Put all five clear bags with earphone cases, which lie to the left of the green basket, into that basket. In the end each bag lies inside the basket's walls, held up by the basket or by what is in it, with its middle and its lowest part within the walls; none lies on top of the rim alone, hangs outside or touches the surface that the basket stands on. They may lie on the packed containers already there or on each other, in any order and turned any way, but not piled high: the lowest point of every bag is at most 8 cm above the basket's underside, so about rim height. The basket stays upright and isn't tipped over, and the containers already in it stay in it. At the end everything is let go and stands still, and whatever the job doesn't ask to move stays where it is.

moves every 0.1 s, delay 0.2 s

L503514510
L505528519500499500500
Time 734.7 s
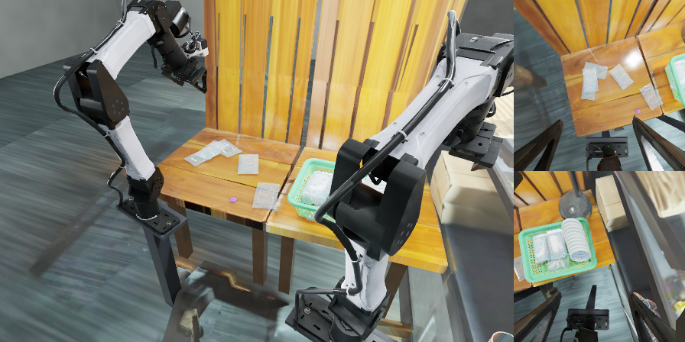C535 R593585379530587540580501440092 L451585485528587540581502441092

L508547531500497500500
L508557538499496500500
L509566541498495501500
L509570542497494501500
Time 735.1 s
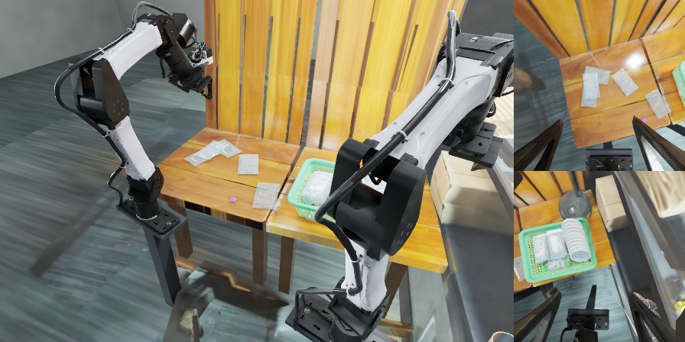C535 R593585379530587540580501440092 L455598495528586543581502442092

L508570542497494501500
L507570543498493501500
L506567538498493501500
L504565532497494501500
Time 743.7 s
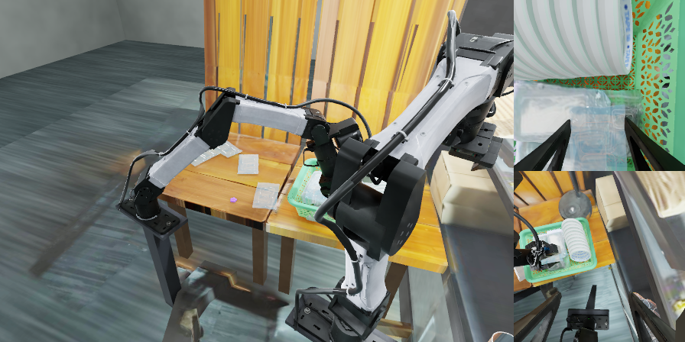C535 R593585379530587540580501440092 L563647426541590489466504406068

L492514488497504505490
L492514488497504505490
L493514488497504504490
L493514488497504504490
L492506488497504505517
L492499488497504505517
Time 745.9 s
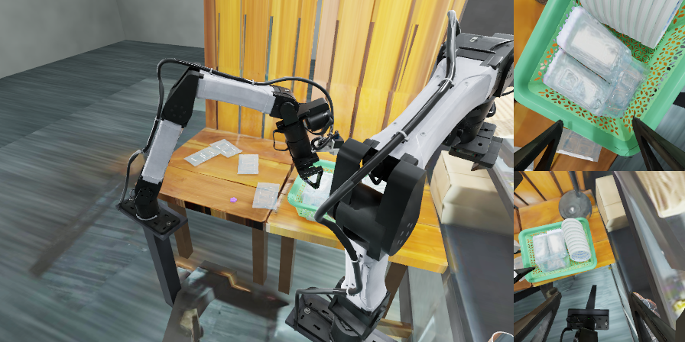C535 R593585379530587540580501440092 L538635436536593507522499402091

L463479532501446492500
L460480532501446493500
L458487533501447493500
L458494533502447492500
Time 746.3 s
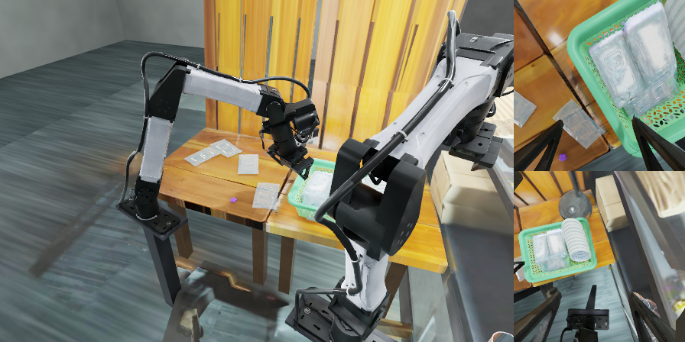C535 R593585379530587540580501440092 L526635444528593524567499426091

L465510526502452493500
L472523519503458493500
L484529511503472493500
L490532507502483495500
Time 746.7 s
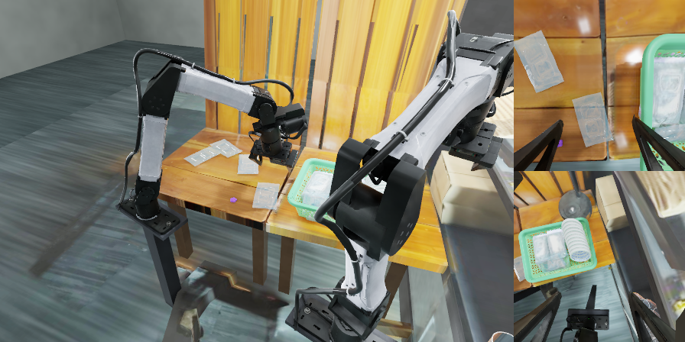C535 R593585379530587540580501440092 L513639453514592536594499467091

L494527505502491498500
L494524503501495500500
L496514503501497501500
L497505502
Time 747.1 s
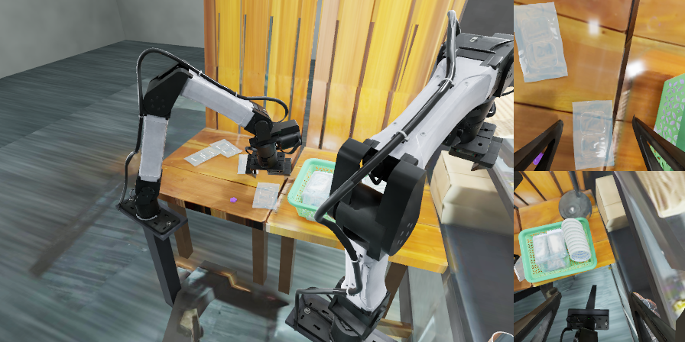C535 R593585379530587540580501440092 L510650454512591540599494484091

L500499503
L500499503
L500499503
L500499503
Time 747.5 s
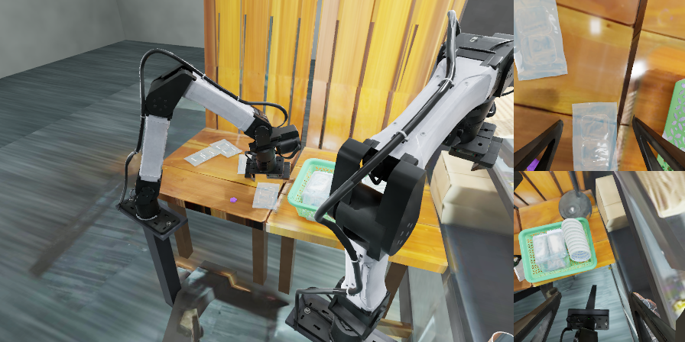C535 R593585379530587540580501440092 L509652454511591540599494486091

L500499502
L500499502
L500499502
L500499502
L500499502
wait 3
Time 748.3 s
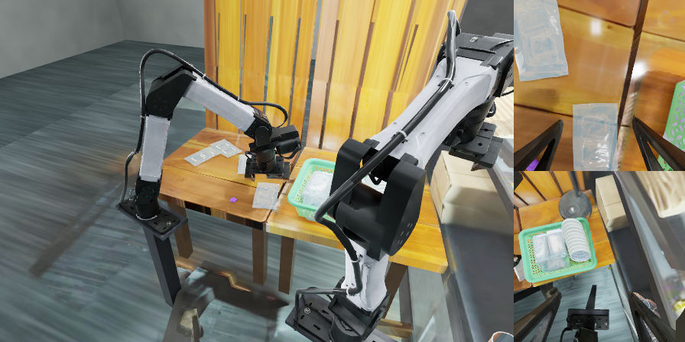C535 R593585379530587540580501440092 L509652455511591540599495486091

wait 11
L502501498
L504503497
L505505496
L506504495501501500500
L505504496
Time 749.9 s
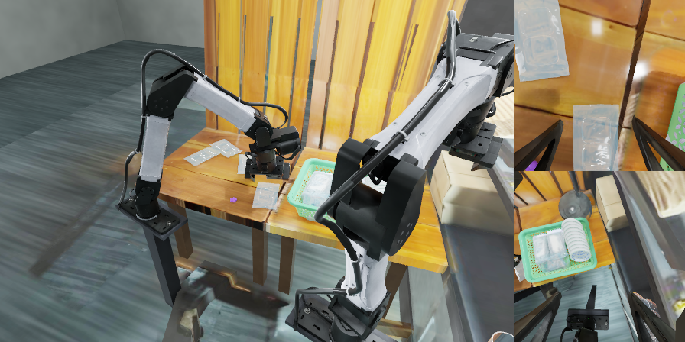C535 R593585379530587540580501440092 L509654455509591541599496487091

L504504497501501500500
L503505496500501501500
L502507496
L502507496500501501500
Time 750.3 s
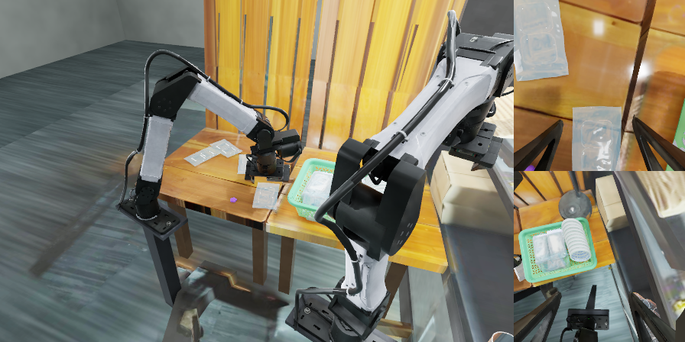C535 R593585379530587540580501440092 L508656455507591541599497488091

L502506496500501501500
L502507496500501502500
L502507496
L502506496500501501500
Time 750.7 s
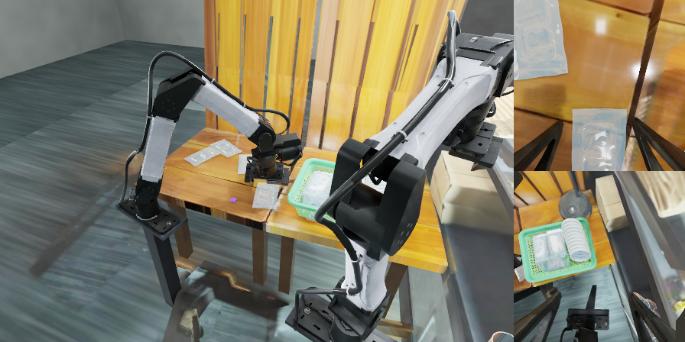C535 R593585379530587540580501440092 L508658455505591541599500488091

L500507496500501502500
L500510496500501503500
L499512495499502503500
L500500500500500500500
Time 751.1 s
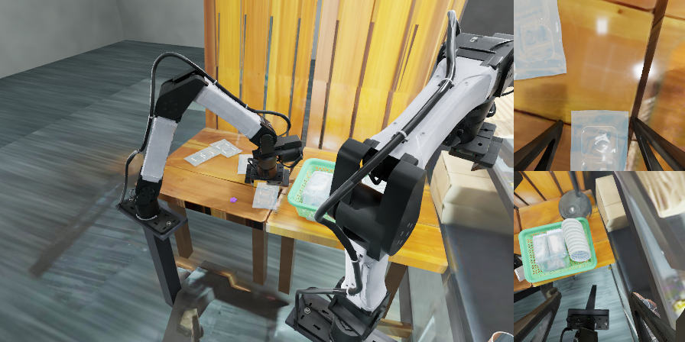C535 R593585379530587540580501440092 L508659455504591541599502488091

L500500500
hold
L501501498
L501501498500501500460
L501500498500501500460
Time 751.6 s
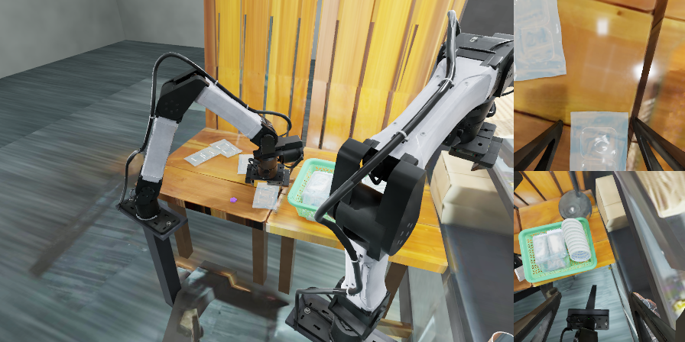C535 R593585379530587540580501440092 L508659456503591542599502488091

L496502498500500502480
L497502498500500501483
L498502498500501501483
L498502498500501501483
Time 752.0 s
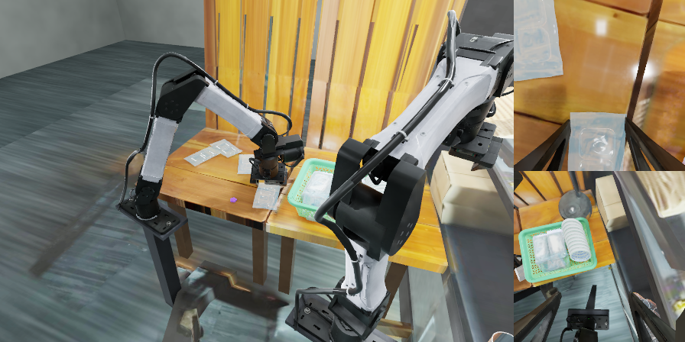C535 R593585379530587540580501440092 L509659456505591542599500488068

L497502498
L497502498
L497502498
L497502498
L497502498
L497502498
L497502498
L497502498
L497502498
L497502499
L497502499
L497502499
L497502499
L497502499
L497502500
L497502500
L497502500
L497502499
L497502499
L497502499
L497502500
L497502500
L498488500
L499474500
L504450500502502495490
L517427501503504486490
L526410502504514482490
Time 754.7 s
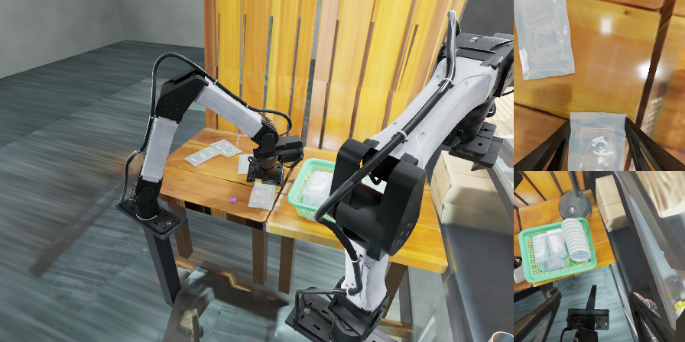C535 R593585379530587540580501440092 L505658455498591541599508488068

L529405502504524483490
L534420493503532489490
L540436484502536494490
L553456472501543496490
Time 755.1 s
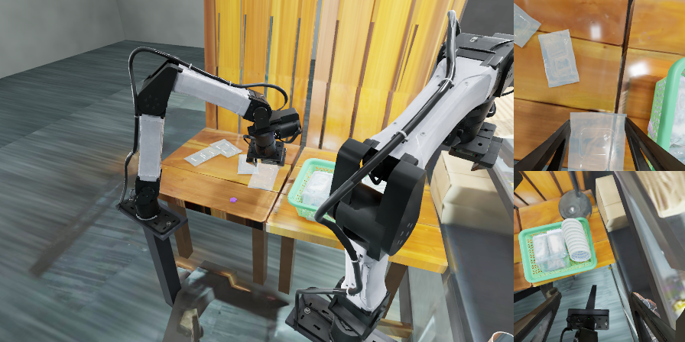C535 R593585379530587540580501440092 L509636456512589543597498477068

L562469461501549497490
L566484455501553499490
L565492454501555500490
L564491454502555500490
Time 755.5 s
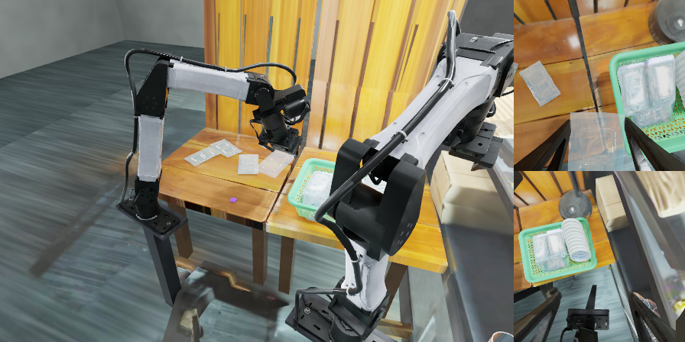C535 R593585379530587540580501440092 L523624450530588537581497441068

L565488453502556498490
L567488451502556497490
L565490449501557497490
L557501453500552498490
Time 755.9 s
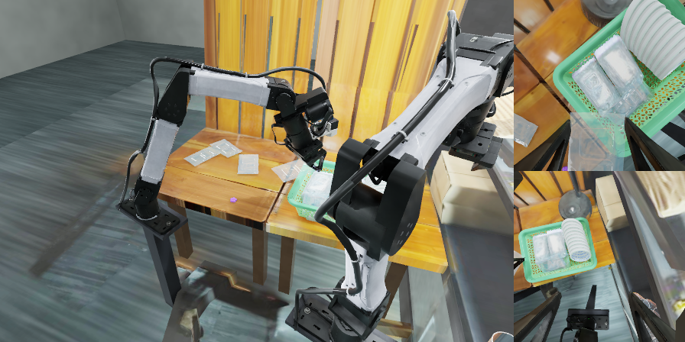C535 R593585379530587540580501440092 L542626439541589520542501409068

L549510456500548498490
L532524466499543500490
L520534474498541502490
L511535481497532502490
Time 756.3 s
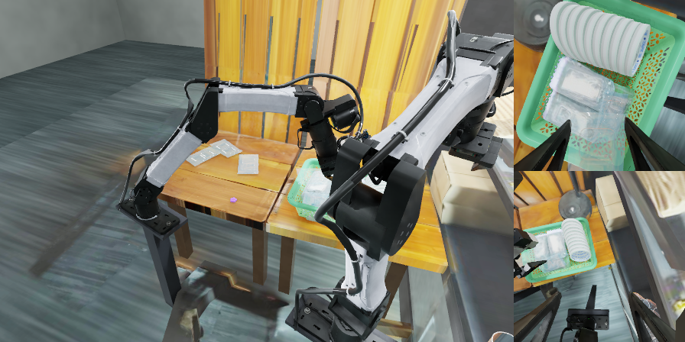C535 R593585379530587540580501440092 L559632428541591502497504400068

L510531485497525500490
L510521489496516497490
L508516492496510496490
L504513494496506498490
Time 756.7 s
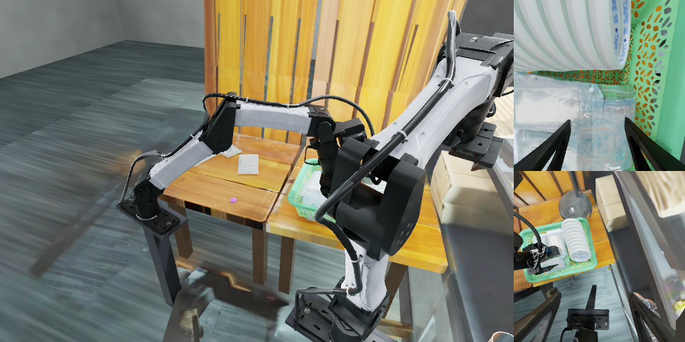C535 R593585379530587540580501440092 L562646423534593490467503406068

L499510495496504501490
L497510495496503502490
L497509495496503502490
L497509496496503502490
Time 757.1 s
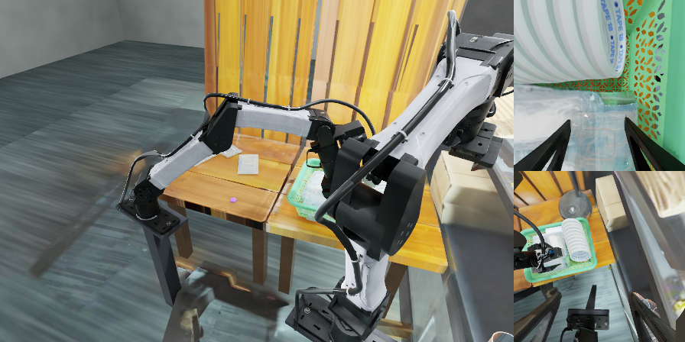C535 R593585379530587540580501440092 L563647423537592489464504407068

L497509496496503502490
L497509495496503502490
L497510496496503502490
L497506496496502502516
L497502495496502502516
L498502496496502502512
L500502497497502501500
L502498498497502500500
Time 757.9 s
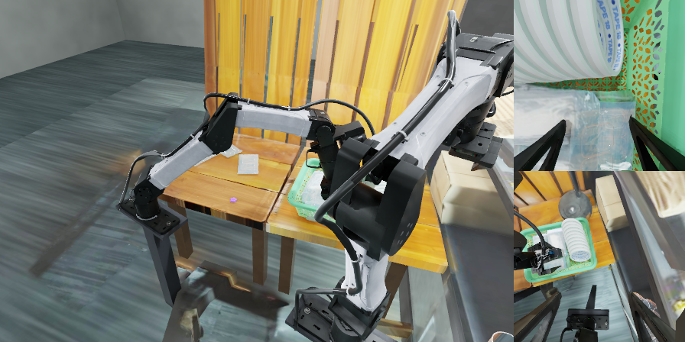C535 R593585379530587540580501440092 L563648422536593488463503407083

L502495498497502500500
L501479499497501499500
L501463500497501497500
L495453508497499495500
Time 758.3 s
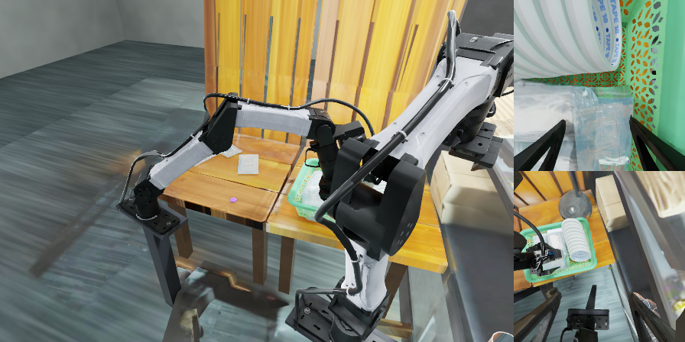C535 R593585379530587540580501440092 L560647422532594488463501407083

L489448517497497492500
L467453532498492491508
L452451542498488489508
L442455548499484488500
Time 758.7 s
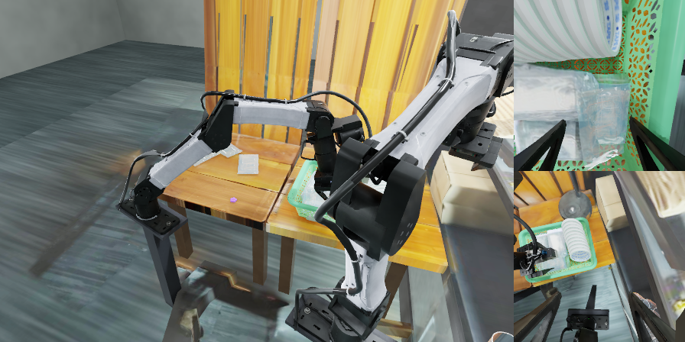C535 R593585379530587540580501440092 L555643426528595489466499406085

L440464550499481488500
L437474550499478490500
L437479550500477491500
L439479551501476491500
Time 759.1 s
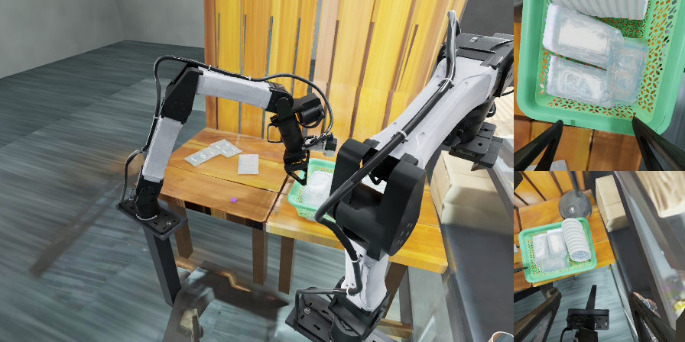C535 R593585379530587540580501440092 L533636442536593495483502402091

L440479551501475490500
L440479552502474490500
L439481551503474490500
L440484551504475490500
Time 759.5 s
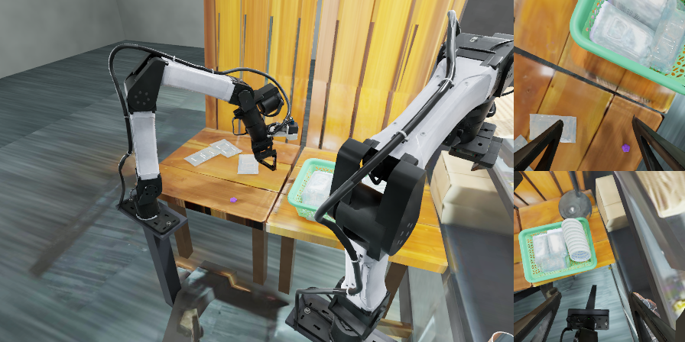C535 R593585379530587540580501440092 L509635460539592507511503401091

L440488551504476490500
L440493551504477491500
L440497550505478492500
L442501548505482492500
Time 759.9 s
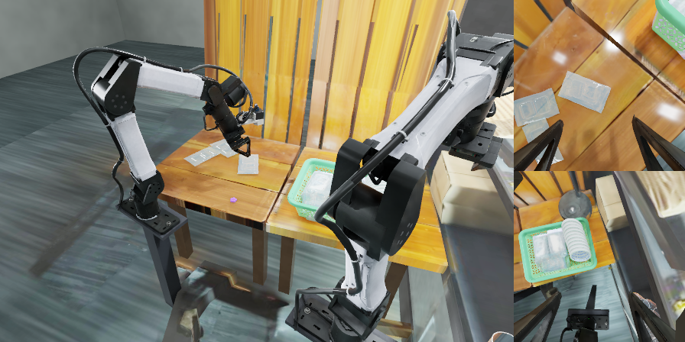C535 R593585379530587540580501440092 L485634478539589523542505409091

L443504546505484492500
L449508542505488493500
L454511538506491493500
L468519528504495494500
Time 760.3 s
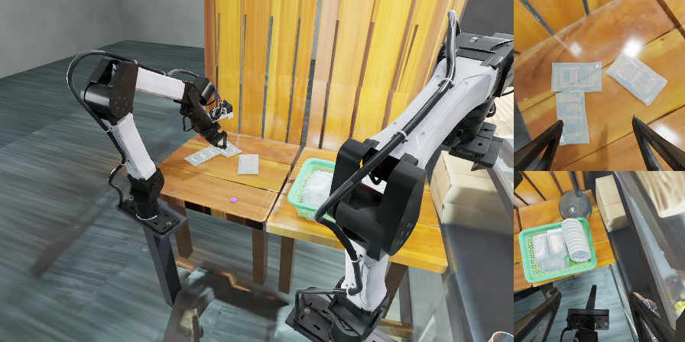C535 R593585379530587540580501440092 L461639496532587537567507426091

L477527518502498495500
L491525507501502496500
L499520502501504496500
L506508501502505496500
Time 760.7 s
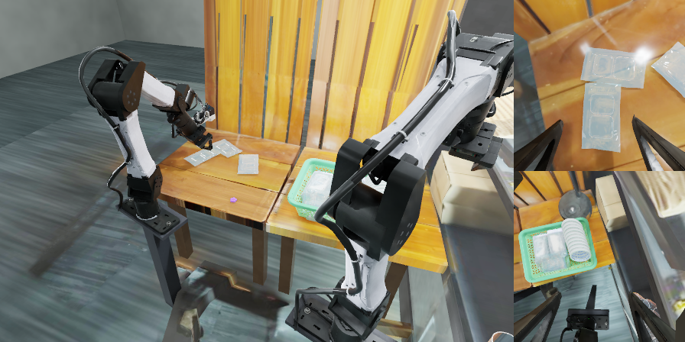C535 R593585379530587540580501440092 L447648505529585544576508435091

L507499502502504495500
L507493504503504495500
L507492505503503495500
L507492505503503495500
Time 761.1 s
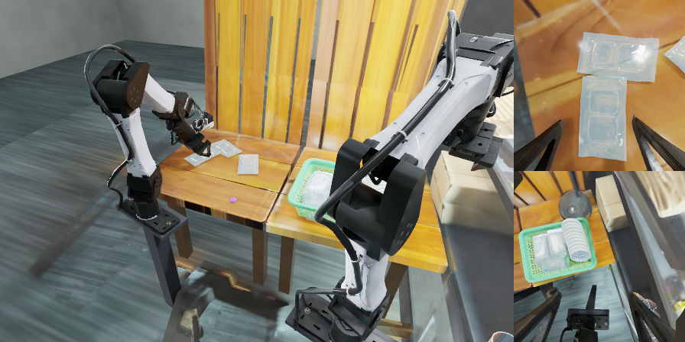C535 R593585379530587540580501440092 L446654504529586543575507434091

L507492505503503496500
L507492504503503496500
L507492504503503496500
L507492505503503496500
L507492505503503496500
L507492505503503496500
L507492505503503496500
L507491505503503495500
L506492504502503496500
L504494503502502497500
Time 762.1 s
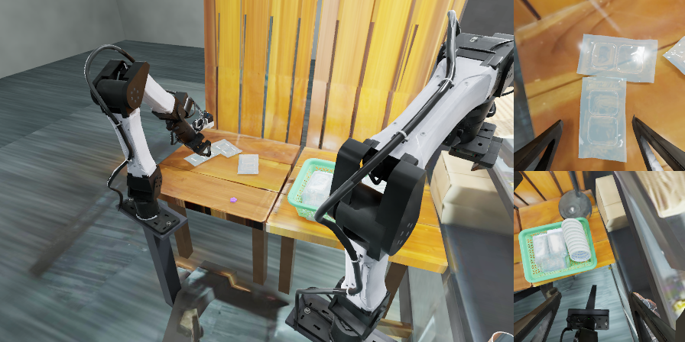C535 R593585379530587540580501440092 L447653504530585543575507434091

L503494504502502498500
L503494504502501498500
L502494504
L502494504
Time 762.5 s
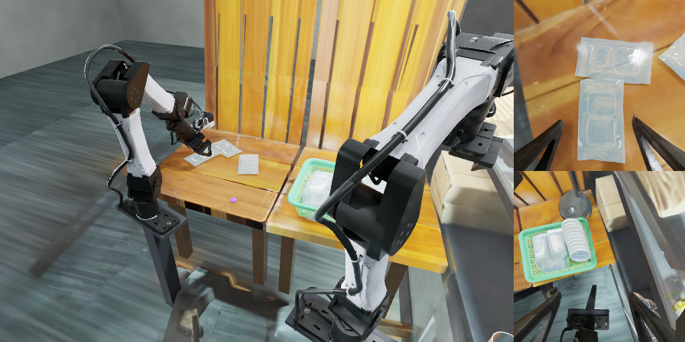C535 R593585379530587540580501440092 L447653504532585543574506433091

L502494504
L502494504
L502494504
L502494504
L502495503
L502495503
L501495503
L502498505501501499500
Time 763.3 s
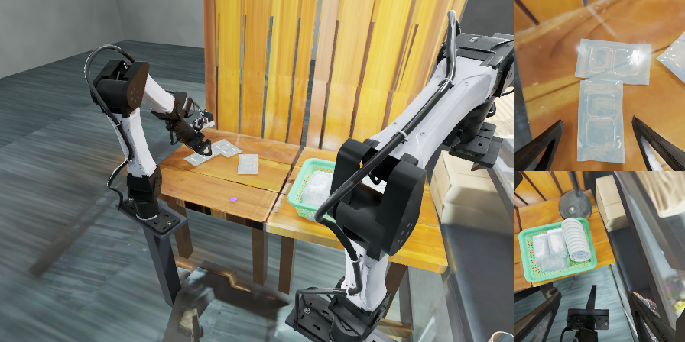C535 R593585379530587540580501440092 L448653504533584543574505433091

L503500506
L503503508500502499500
L503503506
L503503505499502499500
L503501506499501499500
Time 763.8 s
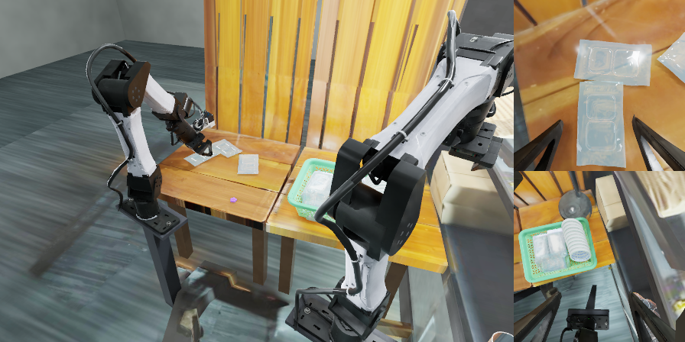C535 R593585379530587540580501440092 L448654505534584542573504432091

L502502506
L502502505499500500500
L502503505499500500500
L501503505499500501500
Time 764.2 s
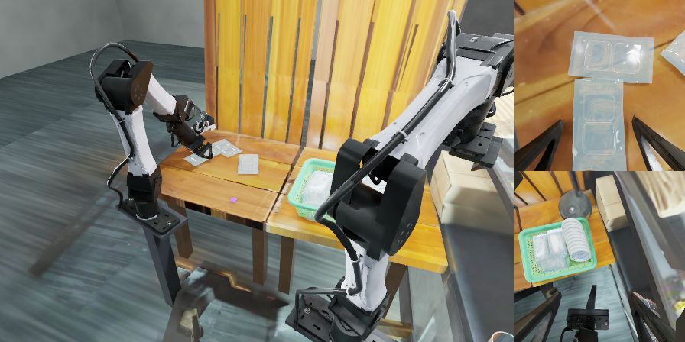C535 R593585379530587540580501440092 L448657504534585539572502431091

L501504504498500501500
L501503505
L502503505499500501500
L500500500500500500500
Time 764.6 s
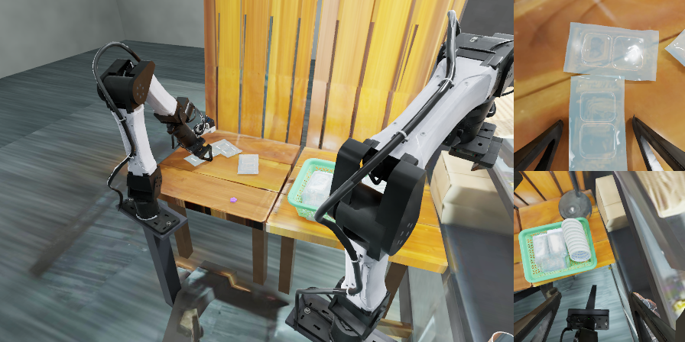C535 R593585379530587540580501440092 L448659503534587537572501431091

L500500500
hold
hold
L500500500500500500460
L500500500500500500460
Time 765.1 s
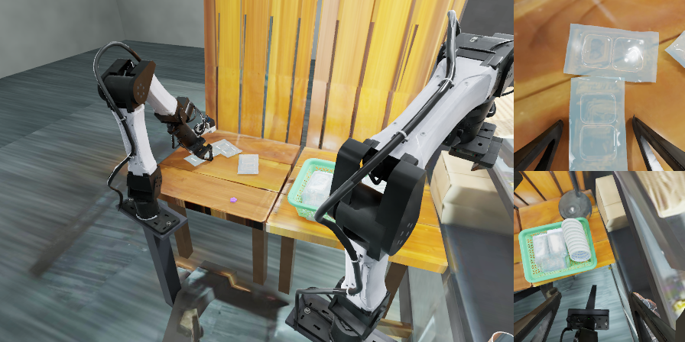C535 R593585379530587540580501440092 L448659504534586537572500431091

L500500500500500500481
L500500500500500500484
L500500500500500500484
L500500500500500500484
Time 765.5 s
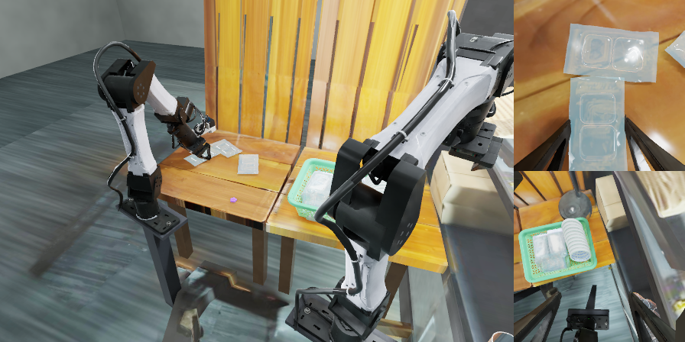C535 R593585379530587540580501440092 L448659504534586537572500431068

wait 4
L501486502
L503471505
L518455500501503500490
L534443498505507499490
L554441488507512498490
L564446477506514499490
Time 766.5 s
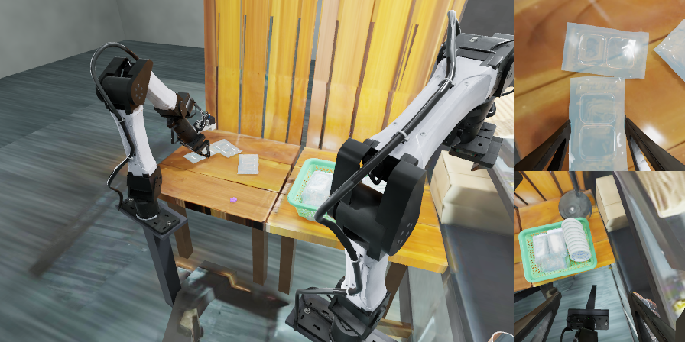C535 R593585379530587540580501440092 L450653501534589531571497429068

L568453469504515499490
L568455468503516499490
L570459468503517499490
L572463468503518499490
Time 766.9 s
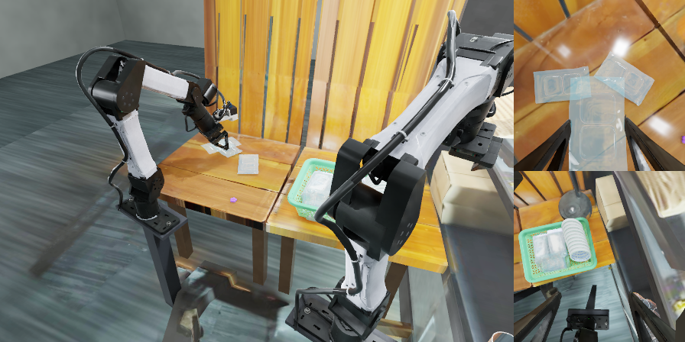C535 R593585379530587540580501440092 L472639491541588524553498415068

L574476466502519500490
L574487465501520501490
L575494463501521501490
L576495463501521501490
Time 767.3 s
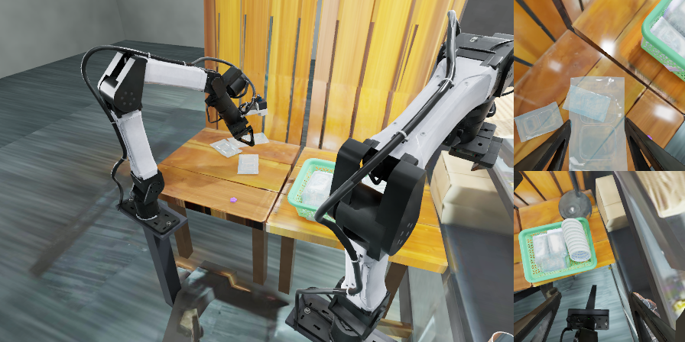C535 R593585379530587540580501440092 L500629477548587513526500403068

L576496462501522501490
L577496461501523500490
L578496460501524500490
L579496458501524499490
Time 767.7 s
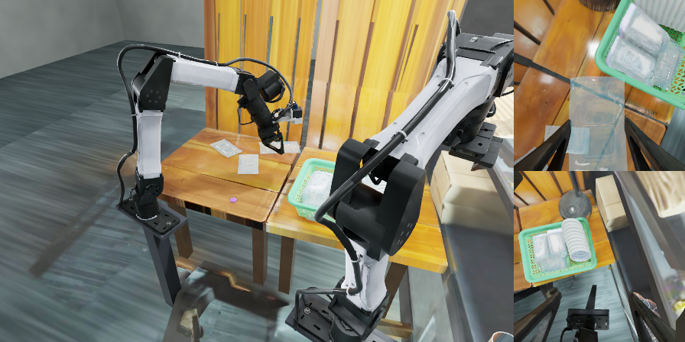C535 R593585379530587540580501440092 L522629466548588502505499400068

L575501459501522498490
L570506460501520498490
L552521468500517499490
L539534475500515499490
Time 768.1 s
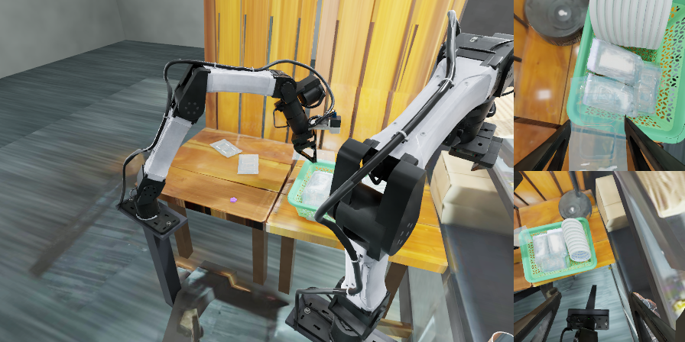C535 R593585379530587540580501440092 L548629454547588490481500402068

L520544484500512500490
L512546490500509499490
L503540491500507500490
L497539490499505503490
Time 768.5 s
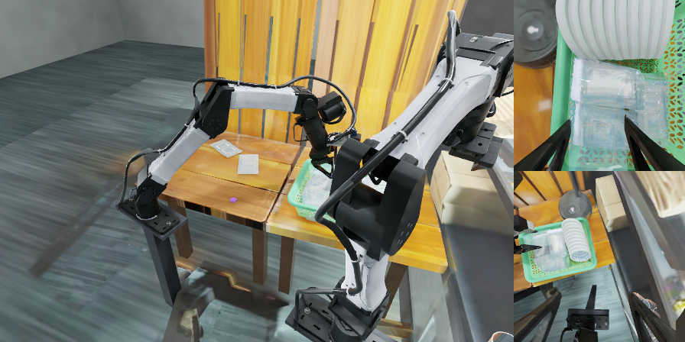C535 R593585379530587540580501440092 L561640448547587485468501405068

L497528491499503503490
L497520491499502503490
L497515492499502504490
L496515492499502504490
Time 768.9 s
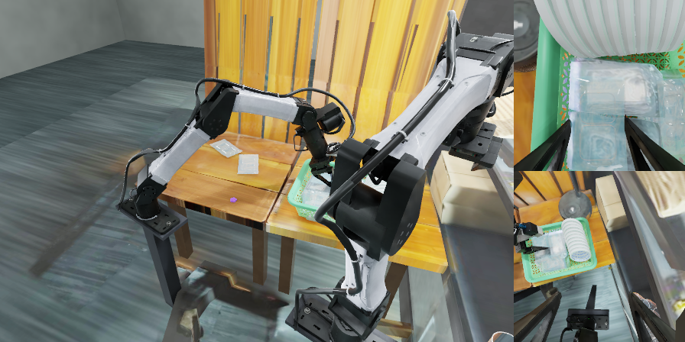C535 R593585379530587540580501440092 L561647448548586483464502407068

L496515492499502504490
L496515492499502504490
L496515492499502504490
L496515492499502504490
L496515492499502504490
L496515493499501504490
L497515493499501504490
L497514493499501504490
L497514493499501504490
L497507494499501504517
L497499493499501504517
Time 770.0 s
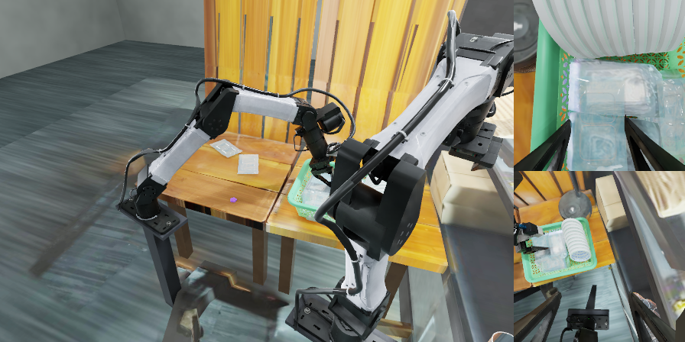C535 R593585379530587540580501440092 L561647448548586483464502407068

L499498494500501502512
L501498499
L502496500
L502493500
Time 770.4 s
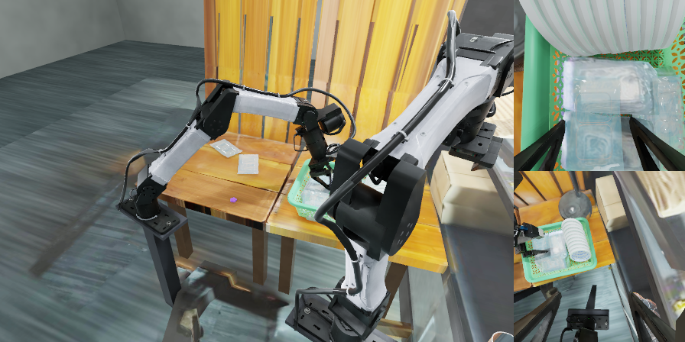C535 R593585379530587540580501440092 L560647446545587481462500407083

L499478501
L499463502
L494452510501494497500
L490446518502489494500
